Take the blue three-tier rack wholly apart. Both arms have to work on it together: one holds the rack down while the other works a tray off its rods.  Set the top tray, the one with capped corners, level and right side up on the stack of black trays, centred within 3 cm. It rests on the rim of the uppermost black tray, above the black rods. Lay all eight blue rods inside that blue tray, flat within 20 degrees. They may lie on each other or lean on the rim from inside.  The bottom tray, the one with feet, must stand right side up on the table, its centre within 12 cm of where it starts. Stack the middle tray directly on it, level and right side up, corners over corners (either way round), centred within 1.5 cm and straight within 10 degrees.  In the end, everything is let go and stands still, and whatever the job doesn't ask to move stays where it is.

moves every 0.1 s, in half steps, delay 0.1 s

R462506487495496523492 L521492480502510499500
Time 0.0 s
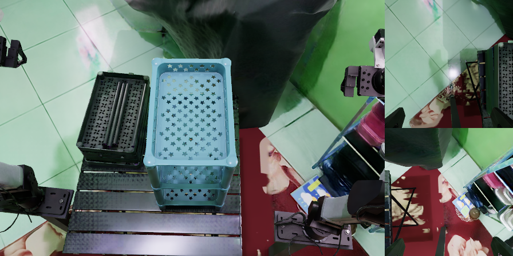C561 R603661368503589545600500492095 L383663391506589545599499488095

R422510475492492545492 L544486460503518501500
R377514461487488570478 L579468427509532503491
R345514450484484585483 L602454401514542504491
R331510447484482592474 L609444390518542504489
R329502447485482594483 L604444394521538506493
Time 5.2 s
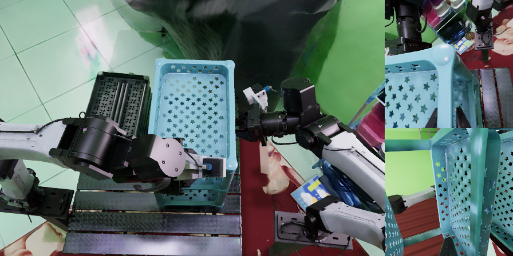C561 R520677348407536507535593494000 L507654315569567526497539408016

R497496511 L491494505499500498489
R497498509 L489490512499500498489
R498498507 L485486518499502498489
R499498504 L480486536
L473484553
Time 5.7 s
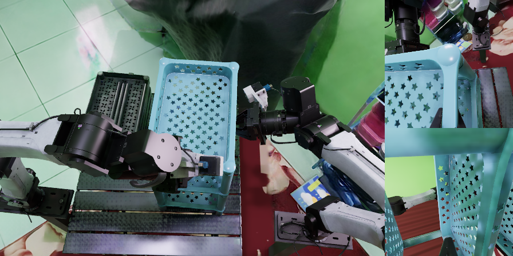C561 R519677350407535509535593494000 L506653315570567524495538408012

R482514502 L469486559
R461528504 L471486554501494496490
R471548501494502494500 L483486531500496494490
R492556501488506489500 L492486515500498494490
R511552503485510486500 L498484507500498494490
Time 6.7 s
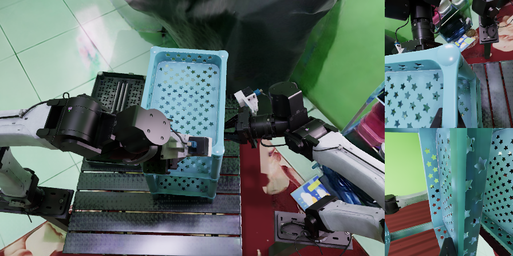C561 R515682350407536508536593494000 L501654324569568525495538408012

R519562494479508480500 L515462506509498495490
R519562494479508480500 L513446506508498493490
R519560494479508482500 L511432509508496493490
R518560492479508482500 L505420509507496489490
R518560492479508482500 L506412511506496487490
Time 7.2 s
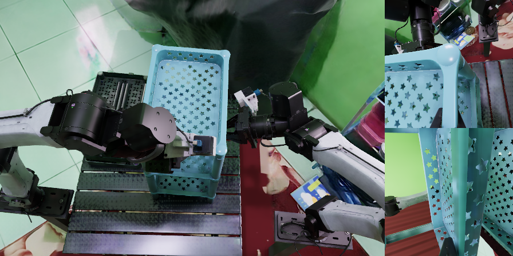C561 R515682350407536508536593494000 L502650324568569525495538408012

R518560492479508482500 L499440509506498498490
R518560492477508480500 L497486505505498509490
R518560492477508480500 L497522503505500515490
R518560492477508480500 L495534504506500517490
R518558492479508482500 L499524503506500511490
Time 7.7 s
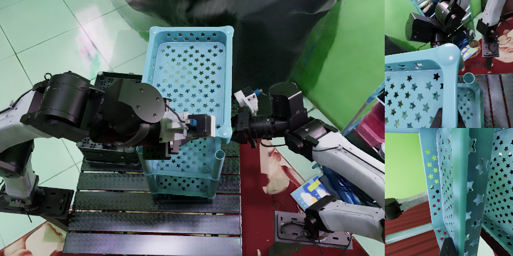C561 R515682350407536508536593494000 L503637324573563525499538408012

R518558492479508482500 L501518504505500509490
R518558492479508480500 L503514503504500507490
R518560492477508480500 L505514503504498505490
R518560492477508480500 L505506503
R519558494479508482500
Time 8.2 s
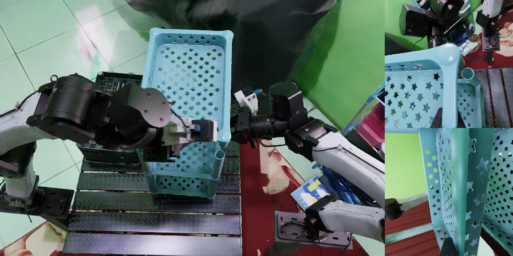C561 R515682350407536508536593494000 L503640325570566526497540408012

R518558492479508482500 L499494503
R518558492479508482500 L500494500
R518560492477508480500 L500496500
R518560492477508480500
R518560492477508480500
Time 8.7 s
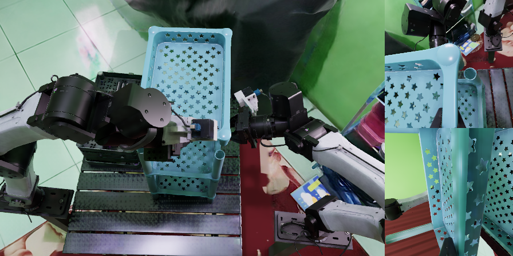C561 R515682350407536508536593494000 L503639325570566527498540409012

R518558492479508480500
R513536496485506486500 L478494503497506499490
R508514499491504492500 L454492509497512497490
R505492503497502497500 L400492523494516502490
R501474504503500501500 L354474538492518496490
R501474504 L329462542492520494490
R499476503 L320470536490522495490
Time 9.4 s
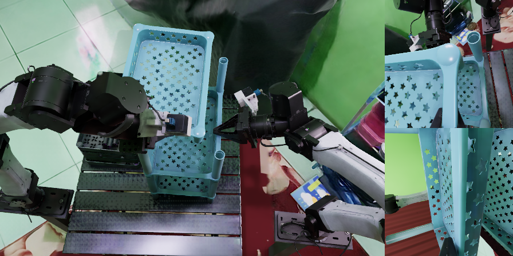C561 R515682350407536508536593494000 L487643331566571524492539408012

R499476503 L335480531491526497490
R499476503 L345498528492528501490
R506494500517492482500 L378514534497522497490
R513512496532484462500 L407526537501520491490
R511508496553472443500 L452568535504514488490
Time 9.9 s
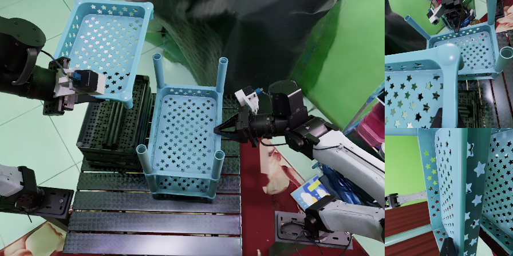C561 R515682351409540509540591496000 L453638346569568523493538408012

R510504492568460431500 L489596535508512485490
R503490497575454429500 L517626526507512483490
R503484501578452430500 L528628529510510480490
R494490502574446436500 L528628529510508480490
R488496502571440441500 L526624527510508480490
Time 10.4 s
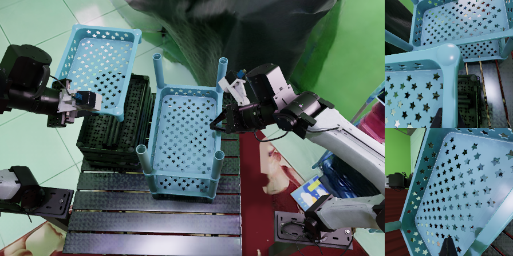C561 R512678351427567512565564541000 L445668353566571522493535407012

R482508502566432444500 L524610522508508480490
R477516501561424448500 L520600515507506483490
R470526506555420450500 L518576503506506485490
R465532508550418454500 L514562497504506486490
R458534508542426461500 L511540494501506489490
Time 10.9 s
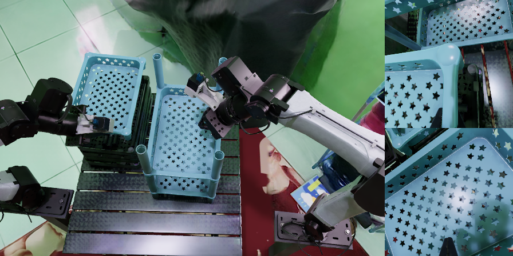C561 R505681352446583513551520584000 L444696356565573522493534406012

R456534506536436469500 L507530489499506492490
R471532501522460482500 L510510491499506490490
R485534494508480491500 L510502491499506490490
R530560477491492478500 L510496492499506490490
R565594460475496458500 L510494492499506490490
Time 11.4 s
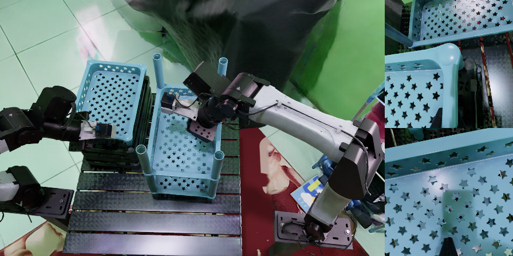C561 R499690353457590512527500596000 L444702356565573521493534406012

R593620444465498440500 L508496491499506490490
R623658426453498421500 L508496491499506492490
R621656426453500423500 L506496492500506494490
R619646427456498424500 L506496494500504494490
R619640427457498426500 L503498497
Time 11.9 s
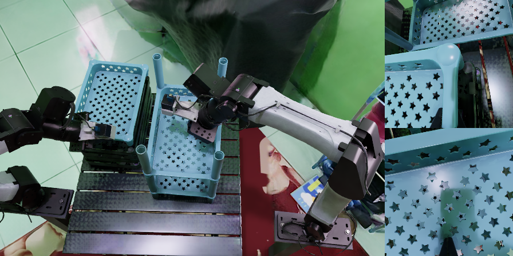C561 R499690353458590512526500596000 L445701355568571520492534406012

R619640427457498426500
R619640427457498426500
R619640427457498426500
R619640427457498426500
R619640427457498426500
R619640427457498426500 L504504505502496499490
R619640427457498426500 L511508507506494498490
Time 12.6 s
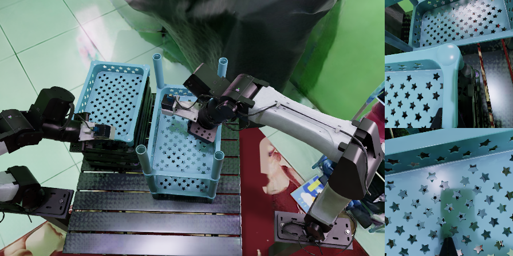C561 R499690353458590512526500596000 L446701354569570519492534406012

R619640427457498426500 L510516505506494498490
R619640427457498426500 L509522501504494501490
R619640427457498426500 L504520501501496502490
R619640427457498426500 L500518500
R619640427457498426500 L499510503
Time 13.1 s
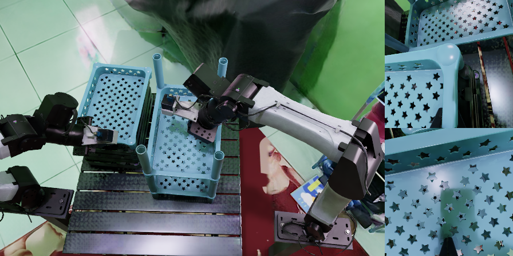C561 R499690353458590512526500596000 L447705354569569520492536407011

R619640427457498426500 L499508503
R619640427457498426500 L499502504499496503517
R619640427457498426500 L499504503499496503517
R619640427457498426500 L499502503499496503515
R619640427457498426500 L498504501
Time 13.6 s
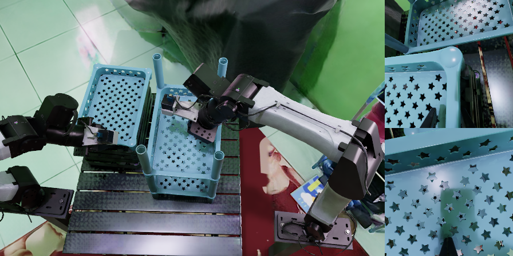C561 R499690353458590512526500596000 L447705354570569521492536407027

R619640427457498426500 L497492499
R619640427457498426500 L499480496
R619640427457498426500 L497442491
R619640427457498426500 L497408486
R619640427457498426500 L509378503485490488505
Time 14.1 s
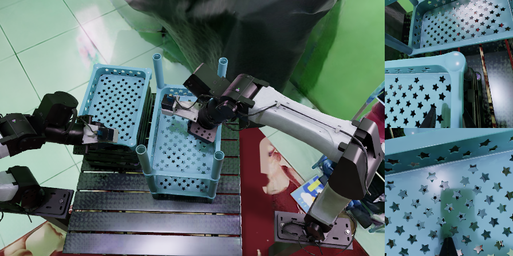C561 R499690353458590512526500596000 L447701354569569522492537407028

R619640427457498426500 L520368521475482477505
R619640427457498426500 L535368548460474463510
R619640427457498426500 L549370564450472451507
R619640427457498426500 L557366578450470445510
R619640427457498426500 L560350586458468438507
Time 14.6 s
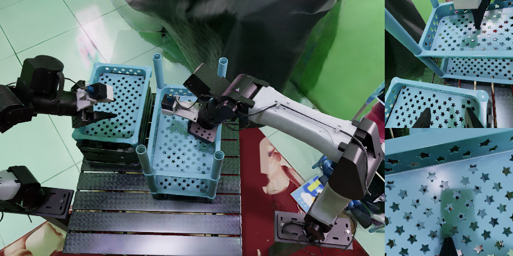C561 R499690353458590512526500596000 L454673364579556526514525404040

R619640427457498426500 L566324592478472427510
R619640427457498426500 L570302597496476417507
R619640427457498426500 L579374579509486419500
R619640427457498426500 L587448560518494427500
R619640427457498426500 L587524539508498460500
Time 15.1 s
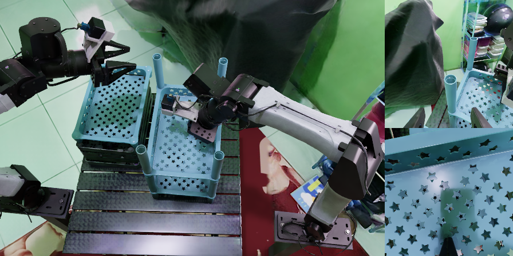C561 R499690353458590512526500596000 L467649382590523536536505407051

R619640427457498426500 L586554531496500489500
R619640427457498426500 L563522525497500499500
R619640427457498426500 L542502518
R619640427457498426500 L523480513505498496500
R619640427457498426500 L513474508504498494500
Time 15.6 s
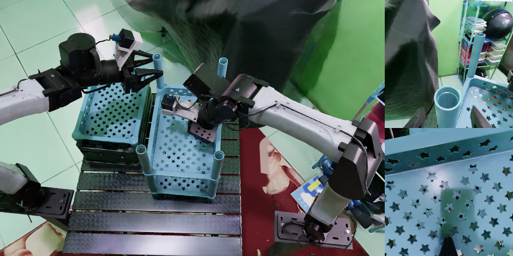C561 R499690353458590512526500596000 L481661386592520534534499406051

R619640427457498426500 L507478508
R619640427457498426500 L504484507
R619640427457498426500 L506486506
R619640427457498426500 L506486506
R619640427457498426500 L504488505
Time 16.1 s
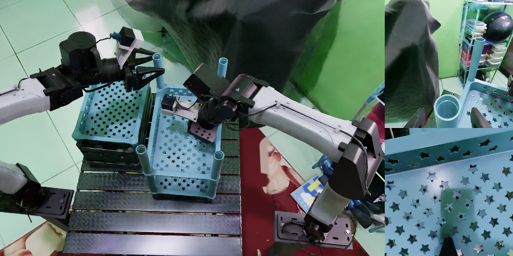C561 R499690353458590512526500596000 L481659386592518534534500406051

R619640427457498426500 L503494503
R619640427457498426500
R619640427457498426500
R619640427457498426500
R619640427457498426500
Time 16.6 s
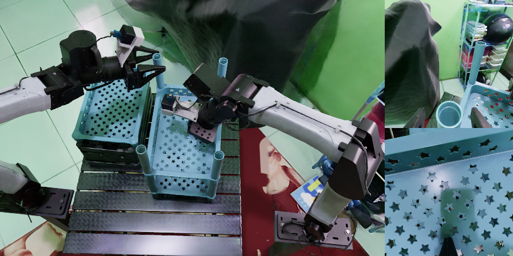C561 R499690353458590512526500596000 L482658387592517534535500406051

R619640427457498426500
R619640427457498426500 L496498499500500500460
R619640427457498426500 L494500500500502500460
R619640427457498426500 L494498500500500500466
R619640427457498426500 L496498499500500500480
R619640427457498426500 L494470496508500493480
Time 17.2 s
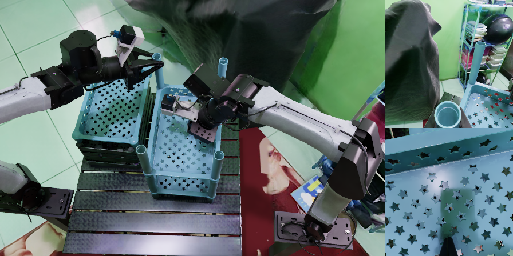C561 R499690353458590512526500596000 L482658387592517534535500406020

R619640427457498426500 L492440494516500484480
R619640427457498426500 L489410493524500477490
R619640427457498426500 L487382492532500468490
R619640427457498426500 L486352490540500462490
R619640427457498426500 L483324487546500455490
R619640427457498426500 L477360493511494490490
R619640427457498426500 L470394499477488525490
R619640427457500426500 L446420503466472543490
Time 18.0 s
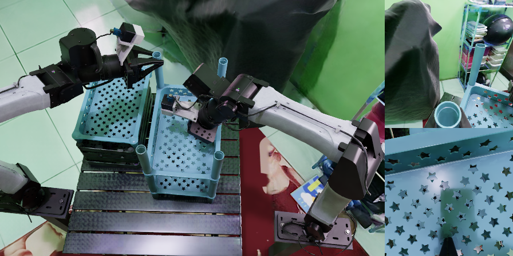C561 R499690353458590512526500596000 L482651387592516535535500407020

R619640427457500426500 L419532504446460566490
R619640427457500426500 L408656507430450586490
R619640427457500426500 L403696507426446594490
R619640427457500426500 L403676500430446588490
R619640427457500426500 L399644493436446580490
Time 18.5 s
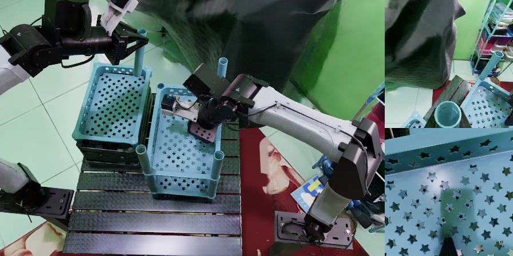C561 R499690353458590512526500596000 L472645390573549548557494418020

R619640427457500426500 L405624493439444571490
R619640427457500426500 L411620492439442564490
R619640427457500426500 L423628490436438555490
R619640427457500426500 L430632487434436549490
R619640427457500426500 L439636487432432542490
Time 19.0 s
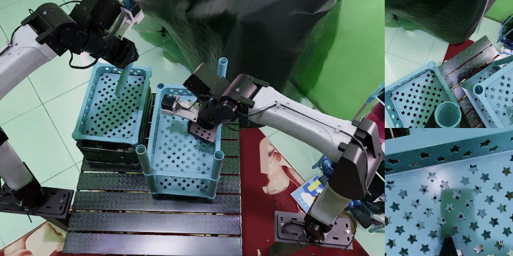C561 R499690353458590512526500596000 L463664393535584542582494443020

R619640427457500426500 L446634489432430535490
R619640427457500426500 L451634493432432531490
R619640427457500426500 L454630496434436528490
R619640427457500426500 L463618491442456523490
R619640427457500426500 L470608485449476519490
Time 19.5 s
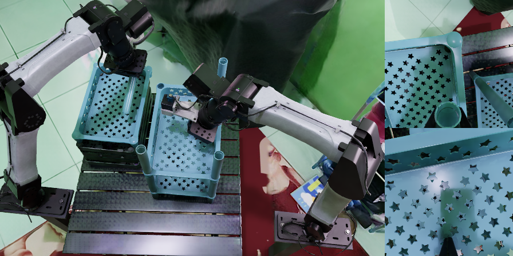C561 R499690353458590512526500596000 L460689397508598516598495480020

R619640427457500426500 L472578478463488514490
R619640427457500426500 L471554476471494514490
R619640427457500426500 L470534474477496512490
R619640427457500426500 L470526474481498513490
R619640427457500426500 L468522475483498512490
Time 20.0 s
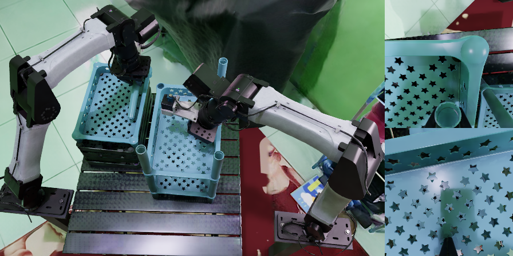C561 R499690353458590512526500596000 L460700398505600504599496488020

R619640427457500426500 L468520475483498512490
R619640427457500426500 L468522475483498512490
R619640427457500426500 L468522473483498512490
R619640427457500426500 L471518476485500511490
R619640427457500426500 L479510480489500510490
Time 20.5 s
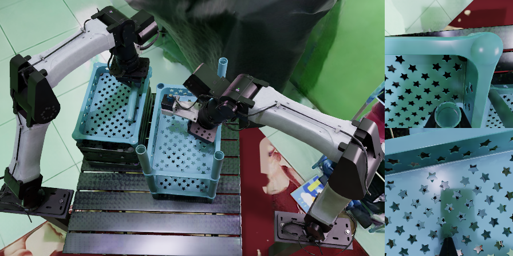C561 R499690353458590512526500596000 L458702397503600501599498489020

R619640427457500426500 L489504487494500506490
R619640427457500426500 L496502493
R619640427457500426500
R619640427457500426500
R619640427457500426500
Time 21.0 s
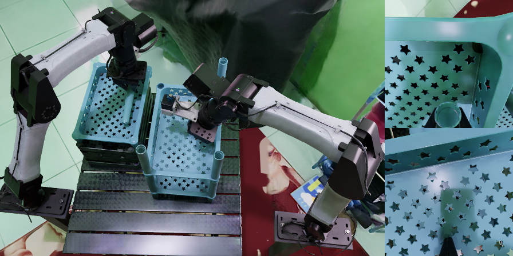C561 R499690353458590512526500596000 L455703395499600496599501489020

R619640427457500426500 L503496503
R619640427457500426500 L503496503
R619640427457500426500 L503496503
R619640427457500426500 L503496503
R619640427457500426500 L503496501
R619640427457500426500 L503498501
R619640427457500426500
R619640427457500426500
R619640427457500426500 L501498502500500500514
R619640427457500426500 L501498502500500500511
R619640427457500426500 L503470509511510496509
R619640427457500426500 L504446513522520497500
R619640427457500426500 L516408497538536481500
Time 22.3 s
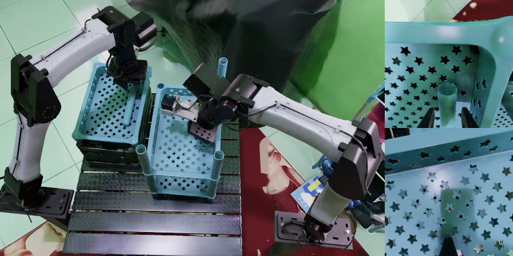C561 R499690353458590512526500596000 L456702396499600498599500488031

R619640427457500426500 L530374475554550465500
R619640427457500426500 L527360428560560451505
R619640427457500426500 L526362399561566442505
R619640427457500426500 L520384384556568441506
R619640427457500426500 L522402381551568443500
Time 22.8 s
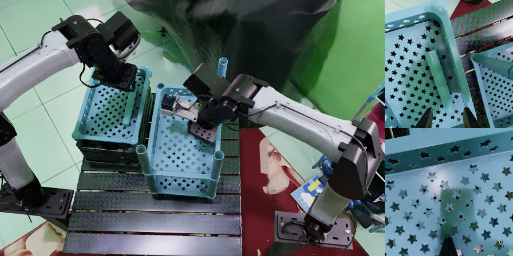C561 R499690353458590512526500596000 L456683382522595521590489457035

R619640427457500426500 L522412383549568446506
R619640427457500426500 L522412381549568446500
R619640427457500426500 L522406381553566443505
R619640427457500426500 L522400381552564441500
R619640427457500426500 L522398381554562440506
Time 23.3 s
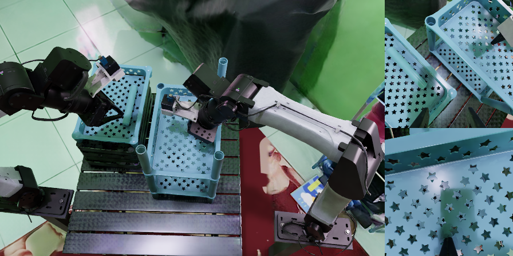C561 R499690353458590512526500596000 L455669355559576528558484420043

R619640427457500426500 L522394383553562438500
R619640427457500426500 L527374384553558425506
R619640427457500426500 L531350384551554413500
R619640427457500426500 L555386417542538404500
R619640427457500426500 L572426449527524398500
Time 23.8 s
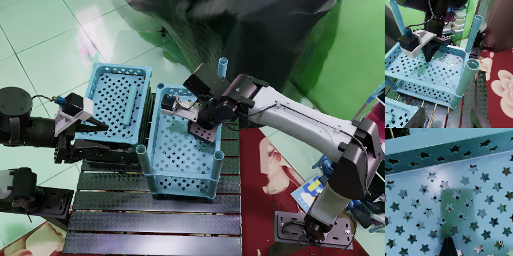C561 R499690353458590512526500596000 L458651327591539510513495401051

R619640427457500426500 L590492487514508434500
R619640427457500426500 L594506496508504461500
R619640427457500426500 L578482500504502475500
R619640427457500426500 L559490501504502486500
R619640427457500426500 L530482501504500486500
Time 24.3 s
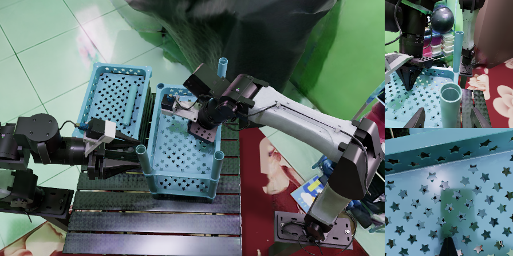C561 R499690353458590512526500596000 L474661324597523506506500400051

R619640427457500426500 L510468499504502482500
R619640427457500426500 L502458499504502480500
R619640427457500426500 L501460497504502482500
R619640427457500426500 L499464498503502484500
R619640427457500426500 L501466496503502484500
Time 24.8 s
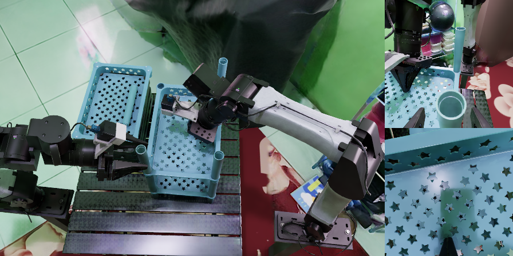C561 R499690353458590512526500596000 L477662324597524506506500400051

R619640427457500426500 L499468498503502484500
R619640427457500426500 L499474498502500487500
R619640427457500426500 L499488498500500494500
R619640427457500426500
R619640427457500426500 L500508500
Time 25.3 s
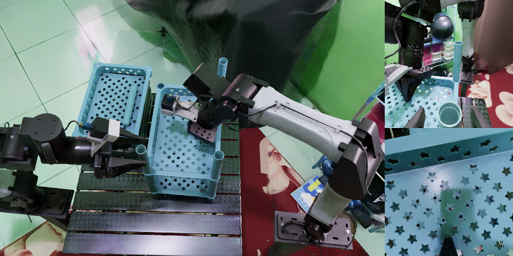C561 R499690353458590512526500596000 L477657324599516506506501400051

R619640427457500426500 L500508500
R619640427457500426500 L500508500
R619640427457500426500 L500506500
R619640427457500426500 L500506500
R619640427457500426500 L500506500
R619640427457500426500 L501506502
R619640427457500426500 L501506502
R619640427457500426500 L501504502
R620640429457500426500 L501504502
R619640427457500426500 L501506502
R619640427457500426500 L500504500
R619640427457500426500
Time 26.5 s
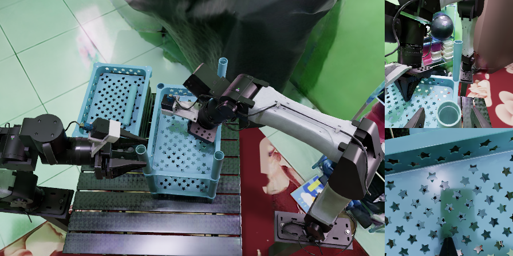C561 R499690353458590512526500596000 L477658324598517506506501400051

R619640427457500426500
R619640427457500426500
R619640427457500426500
R619640427457500426500
R619640427457500426500 L498498501499500498460
R619640427457500426500 L496498499499500498460
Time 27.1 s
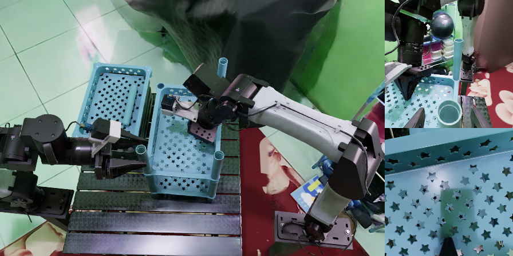C561 R499690353458590512526500596000 L477658324598517506506501400042

R619640427457500426500 L496498499499500498466
R619640427457500426500 L496498499499500498479
R619640427457500426500 L494468500500500487479
R619640427457500426500 L491438499501500477479
R619640427457500426500 L489410499501500466490
R619640427457500426500 L487380498502500455490
R620640429457500426500 L485352499503502444490
R620640429457500426500 L482324497503502434490
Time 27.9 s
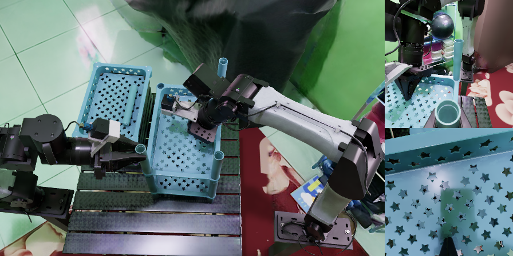C561 R499690353458590512526500596000 L477658324598517506506501400021

R619640427457500426500 L478360503498498482490
R619640427457500426500 L473396507494494532490
R622640428457500426500 L440412535486480547490
R622640428457500426500 L409492562479468564490
R622640428457500426500 L387604584471456585490
R622640428457500426500 L376634591469452590490
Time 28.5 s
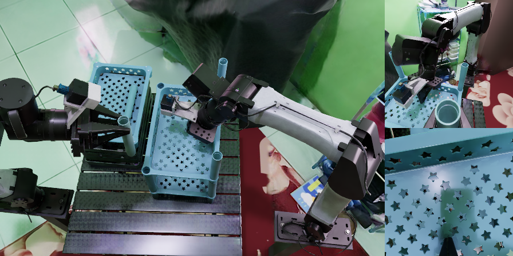C561 R499690353458590512526500597000 L469638330595528514516496401021

R622640428457500426500 L373608588469452580490
R622640428457500426500 L375588588471452571490
R622640428457500426500 L388582590468450563490
R622640428457500426500 L401578590464450558490
R622640428457500426500 L419580592462446551490
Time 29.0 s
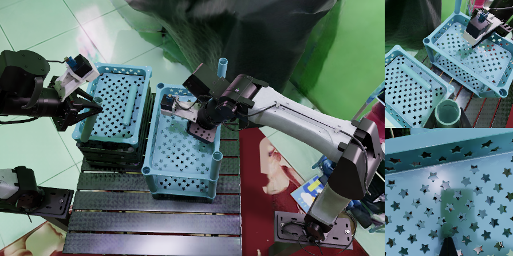C561 R499690353458590512526500597000 L447656353562570536555495416021

R622640428457500426500 L433580596459444543490
R622640428457500426500 L448586597457440535490
R622640428457500426500 L460586602455434530490
R622640428457500426500 L472588600453430524490
R622640428457500426500 L481592601450426521490
